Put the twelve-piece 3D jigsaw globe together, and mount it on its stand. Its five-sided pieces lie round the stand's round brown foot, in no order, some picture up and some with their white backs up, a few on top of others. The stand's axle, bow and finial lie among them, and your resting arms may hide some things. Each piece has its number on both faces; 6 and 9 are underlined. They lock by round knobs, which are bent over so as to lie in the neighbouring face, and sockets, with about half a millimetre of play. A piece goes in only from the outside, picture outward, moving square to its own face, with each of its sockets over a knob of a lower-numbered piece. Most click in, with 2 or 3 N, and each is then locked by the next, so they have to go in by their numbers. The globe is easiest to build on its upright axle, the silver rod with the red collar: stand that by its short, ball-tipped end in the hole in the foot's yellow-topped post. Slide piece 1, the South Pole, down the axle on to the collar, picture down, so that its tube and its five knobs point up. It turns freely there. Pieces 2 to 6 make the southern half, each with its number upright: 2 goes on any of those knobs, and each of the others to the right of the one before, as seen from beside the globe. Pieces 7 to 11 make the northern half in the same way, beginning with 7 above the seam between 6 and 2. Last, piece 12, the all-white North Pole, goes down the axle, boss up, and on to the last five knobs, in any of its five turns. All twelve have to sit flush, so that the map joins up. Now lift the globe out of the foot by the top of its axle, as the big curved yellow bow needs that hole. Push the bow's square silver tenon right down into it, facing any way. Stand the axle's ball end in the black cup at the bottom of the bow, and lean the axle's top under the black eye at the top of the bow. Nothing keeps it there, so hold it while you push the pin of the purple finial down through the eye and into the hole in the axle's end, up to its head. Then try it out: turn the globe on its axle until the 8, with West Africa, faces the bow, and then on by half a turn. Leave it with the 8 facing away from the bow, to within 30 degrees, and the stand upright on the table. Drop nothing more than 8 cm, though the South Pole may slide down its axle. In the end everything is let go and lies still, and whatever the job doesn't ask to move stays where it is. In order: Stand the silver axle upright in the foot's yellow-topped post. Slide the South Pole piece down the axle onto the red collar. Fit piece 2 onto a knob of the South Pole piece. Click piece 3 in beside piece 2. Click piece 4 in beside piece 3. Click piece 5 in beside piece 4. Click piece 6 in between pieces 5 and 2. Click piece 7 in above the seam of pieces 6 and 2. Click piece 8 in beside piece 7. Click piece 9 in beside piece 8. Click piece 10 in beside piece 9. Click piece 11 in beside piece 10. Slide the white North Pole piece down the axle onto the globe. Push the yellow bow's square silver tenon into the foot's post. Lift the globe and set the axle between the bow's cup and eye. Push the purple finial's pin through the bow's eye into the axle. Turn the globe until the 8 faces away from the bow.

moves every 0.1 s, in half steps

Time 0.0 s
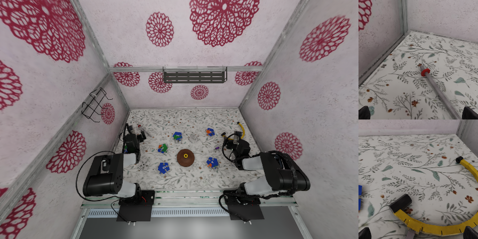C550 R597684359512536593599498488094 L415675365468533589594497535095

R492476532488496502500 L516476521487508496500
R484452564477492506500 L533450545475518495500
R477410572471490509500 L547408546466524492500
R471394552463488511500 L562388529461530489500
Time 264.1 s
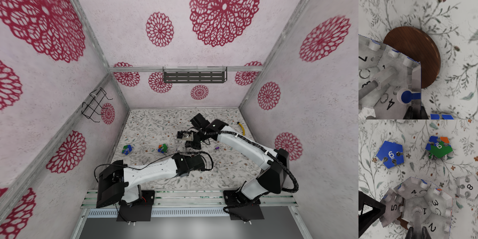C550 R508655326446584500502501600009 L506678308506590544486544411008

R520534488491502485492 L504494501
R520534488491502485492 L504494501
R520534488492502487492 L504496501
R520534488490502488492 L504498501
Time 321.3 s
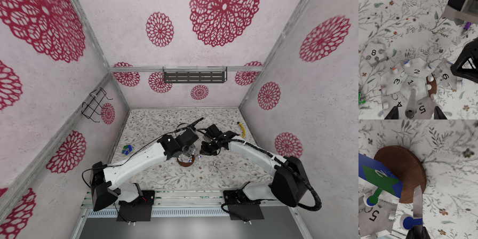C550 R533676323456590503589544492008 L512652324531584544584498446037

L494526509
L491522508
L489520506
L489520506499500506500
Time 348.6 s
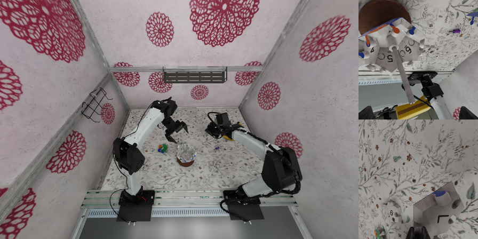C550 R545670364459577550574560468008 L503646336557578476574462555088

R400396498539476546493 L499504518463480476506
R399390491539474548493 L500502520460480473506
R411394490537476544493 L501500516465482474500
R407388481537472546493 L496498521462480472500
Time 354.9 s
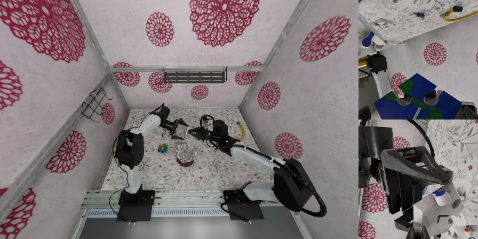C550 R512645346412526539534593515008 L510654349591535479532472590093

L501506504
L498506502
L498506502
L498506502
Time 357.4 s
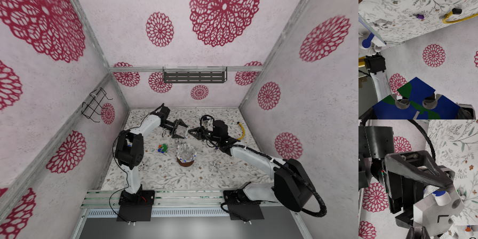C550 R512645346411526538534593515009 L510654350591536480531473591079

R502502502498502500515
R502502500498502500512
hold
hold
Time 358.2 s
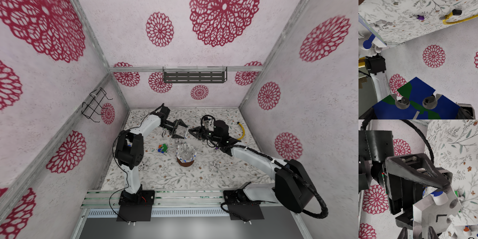C550 R514644346412526541534593515022 L510654350591537480531474591079

R546490475
R543492470
R541500468497494496500
R528508474497494494500 L482504503494500509490
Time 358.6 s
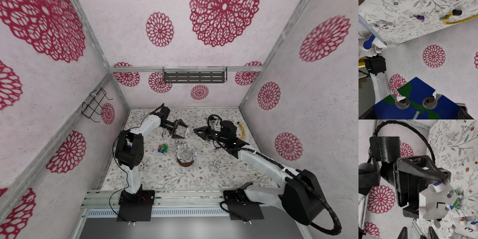C550 R521641344413524543533593515022 L510654350591537479531474591079

R515514481497494494500 L463506509490500522490
R480498492488496488500 L452510507487500529490
R457482498479502484500 L445518498486500535490
R448466506476504482500 L447524490486500533490
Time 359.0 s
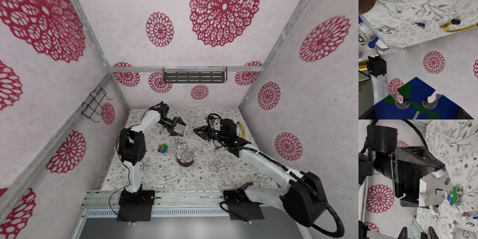C550 R518637343413528541536593512022 L506654353587545478533480592079

R444460504473510477505 L447530475484502534490
R451478501464518468505 L445534468484504532490
R467498496465518468500 L451530468487504527490
R479502484467520464500 L451536454488504525490
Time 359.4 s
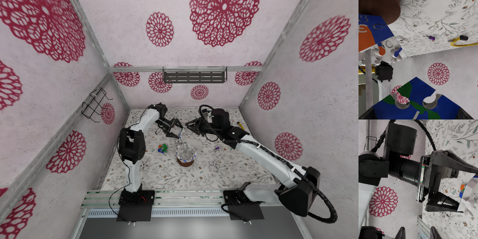C550 R508625343417539541544590503026 L501657350581553475536489593079

R487506474468522459500 L448542439490504522490
R489506474470520461500 L451540432489504518490
R497496460474520458500 L448530426495504517490
R511498451475522454500 L450520428501506514490
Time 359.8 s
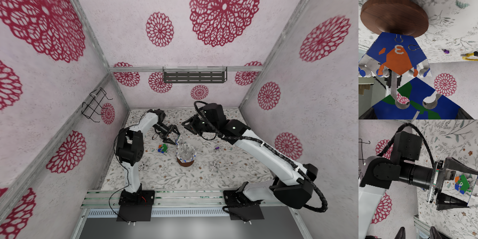C550 R503619338427554542556583492026 L495665341576557469538500593079

R516504454480520457500 L456514437502506512490
R528504446483520454506 L468508459504504509490
R544510443486522448506 L478502480505504505490
R541512449487518452500 L483498485505502505490
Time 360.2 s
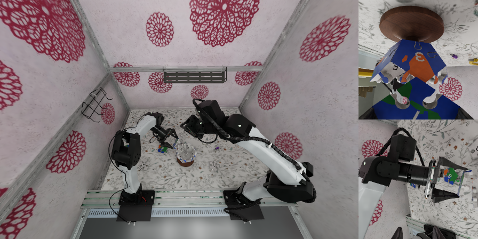C550 R502612329438565544567573486031 L493667337574559468539501592079

R548518450493516450500 L483496485
R559532454494518444500 L483496485
R552544462496516444505 L485496483
R545548471496514448505 L487494486
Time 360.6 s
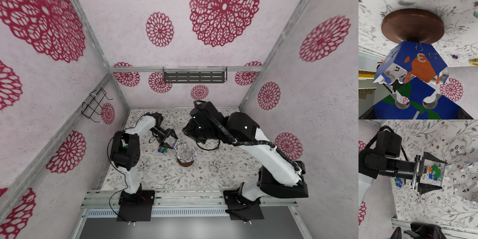C550 R506610321453575547578560483035 L491667336573561469539499592079

R542568486498514445500 L492496489
R535578493501512443500 L495500493
R524594500503508442500 L497502494
R517602505503508442500 L499502494
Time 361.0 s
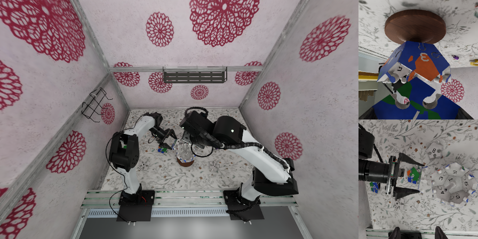C550 R507620319471583548589542481036 L491666335572562469540499592079

R516592509503506449500
R516592509503506451500
R518586507503504453500
R519582505506502454500
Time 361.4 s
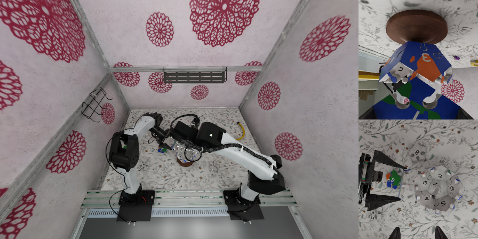C550 R507632320487586549595525481036 L490666335572562469540500592079

R517560505505502462500
R517554505504502467500
R518546507504502469500
R519546505504502469500
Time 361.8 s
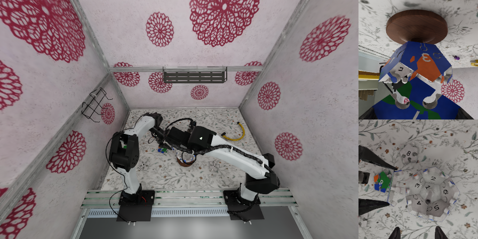C550 R507637320495586550597517482036 L490666335572562469540500592079

R519546503504500469500
R518542501503500471500
R520538500503500473500
R519536503503500473500
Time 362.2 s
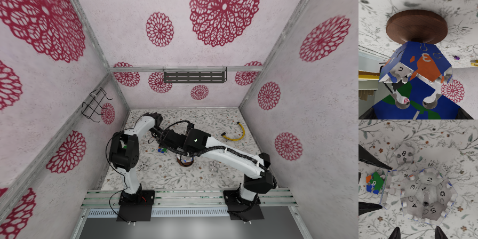C550 R507641320500586551598511482036 L490666335572562469540500592079

R521538502503500473500
R519536503503500473500
R520530500502500477500
R518522501502500479500
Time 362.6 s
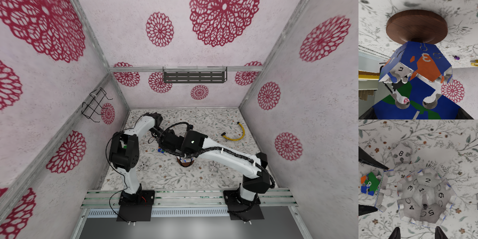C550 R507644321503585552598507483036 L490666335572562469540500592079

R520520500502500479500
R520516500503500481500
R520516500503500481500
R520516498501500482500
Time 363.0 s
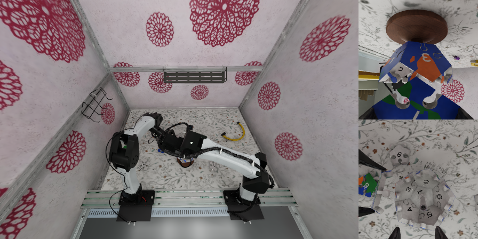C550 R508645321506584553598504483036 L490666335572562469540500592079

R516514499499500486500
R512508498498500490500
R508502499
R504498499
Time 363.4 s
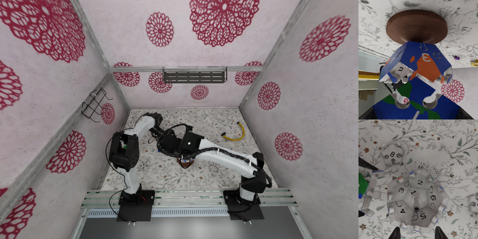C550 R509646321510584553598499483036 L490666335572562469540500592079

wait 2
R496498501
R496496501
R496496501
R496496501
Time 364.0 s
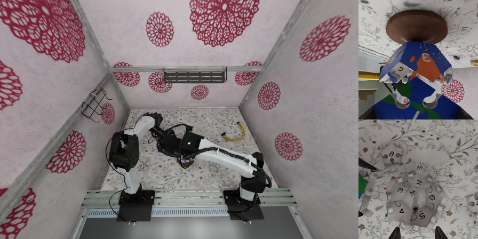C550 R509646321511584553598499483036 L490666335572562469540500592079

R498496500
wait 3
R502512510
R503522518500502502500
R504532522
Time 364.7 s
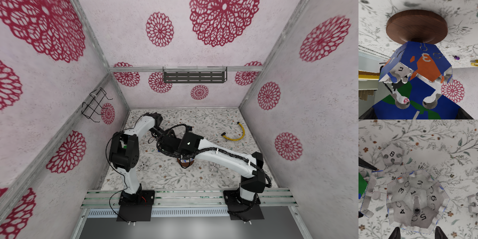C550 R509648321511584553598498483036 L490666335572562469540500592079

R504524520
R501516518
R501512514
R503516514
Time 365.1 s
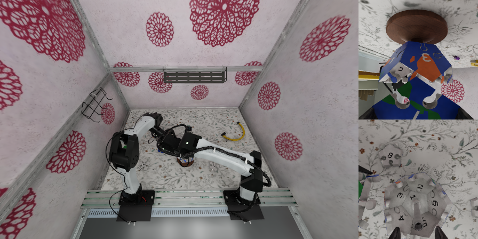C550 R509651323511584553598498482036 L490666335572562469540500592079

R505514513
R503512514
R503512514
R504508509
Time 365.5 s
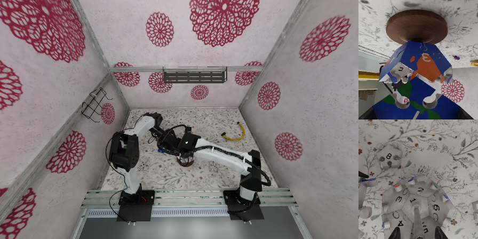C550 R509655325512584553598497482036 L490666335572562469540500592079

R503502507
R505498503
R504496501
R506496501
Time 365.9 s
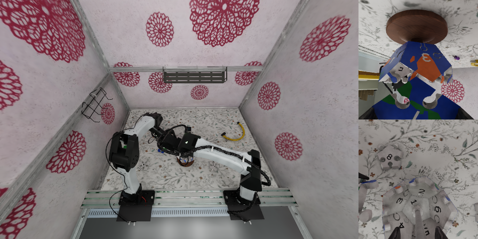C550 R509655326511584553598498482036 L490666335572562469540500592079

R506496501
R506494501
R502490500
R500490498
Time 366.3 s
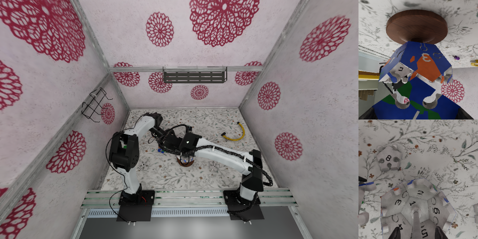C550 R510655326511584553598499482036 L490666335572562469540500592079

R499496496
hold
R497502496
hold
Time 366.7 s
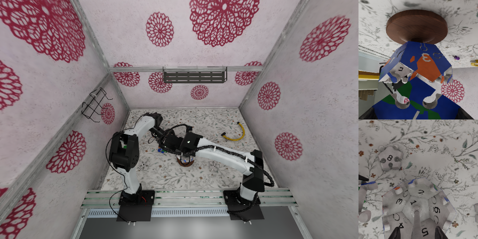C550 R510654326510584553598500482036 L490666335572562469540500592079

R500502498500502500464
R500502500500502500464
R500502500500502500486
R500502498500500500492
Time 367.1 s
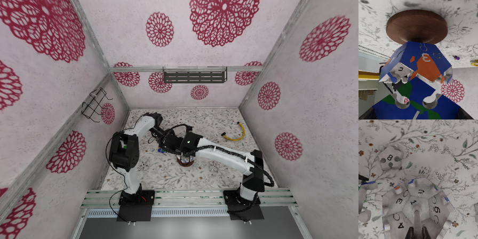C550 R510654326510584553598500482009 L490666335572562469540500592079

R500502500500500500492
R500502500500500500492
R500502500500486500492
R498502500500470500492
R496502501500456498492
R494502501500448498492
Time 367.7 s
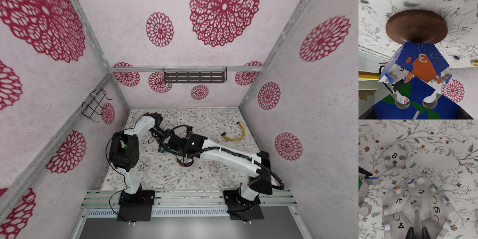C550 R510654326502584554600501494009 L491666335572562469540500592079

R492502501499444496492
R492502501499440496492
R490502502499438496492
R490502502499438496492
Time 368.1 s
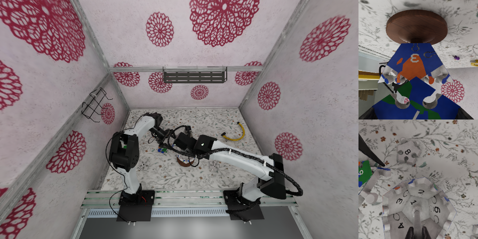C550 R510654326488584553598502520009 L491666335572562469540500592079

R490502500501438496492
R490502500501438496492
R491502498501436496492
R491502498501436496492
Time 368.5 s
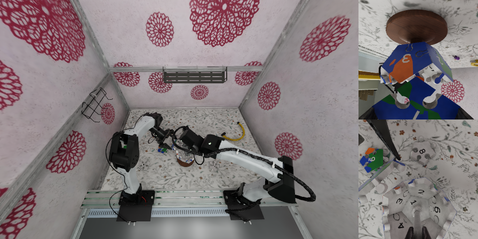C550 R510654326474584547589502545010 L491666335572562469540500592079

R491502498501436496492
R493502495503436495492
R493502495503436495492
R493502495504436497492
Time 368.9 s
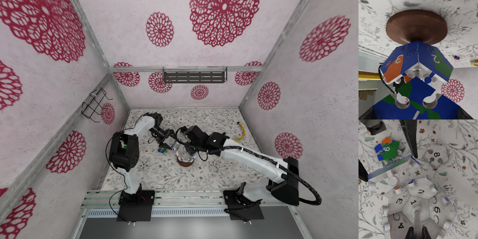C550 R510654327463584540576502565010 L491666335572562469540500592079

R495502495504436497492
R497502494504438497492
R497502493504438497492
R497502493504438497492
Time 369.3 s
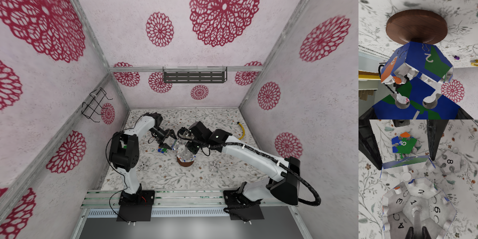C550 R509654327453584527552502585010 L491666335572562469540500592079

R497502494504436497492
R497502494502436498492
R497502494501436496492
R497502494501438496492
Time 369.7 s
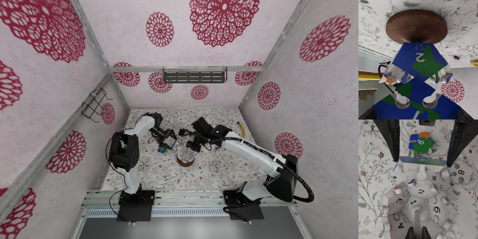C550 R509654326447584513527502596010 L491666335572562469540500592079

R499502496502438498492
R501502496502438498492
R501502496502438498492
R503502495502440498492
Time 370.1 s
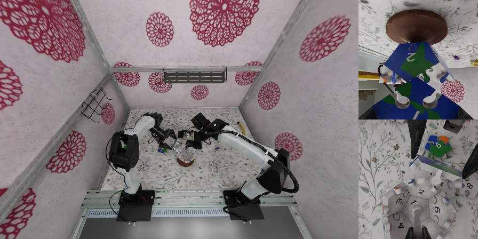C550 R508654326446584500502502600010 L491666335572562469540500592079

R503502495502440498492
R506502497502440500492
R507500497502440500492
R507500497502440500492
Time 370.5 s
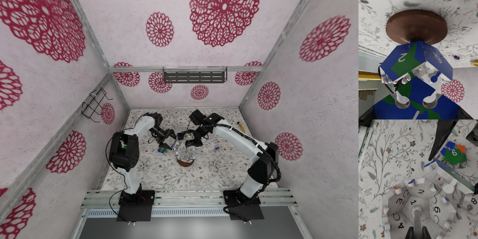C550 R508654326448584485475502597010 L491666335572562469540500592079

R510506498500456498492
R514512499499472496492
R514514501499486496492
R515518505499492492492
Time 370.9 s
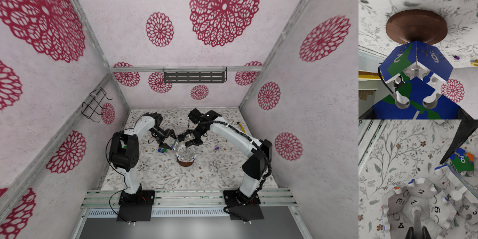C550 R508654325451584477458500591009 L491666335572562469540500592079

R516524507496498491492
R516524509496500491492
R514524510496500489492
R514524510496500489492
R514524510496500491492
R514524510496500491492
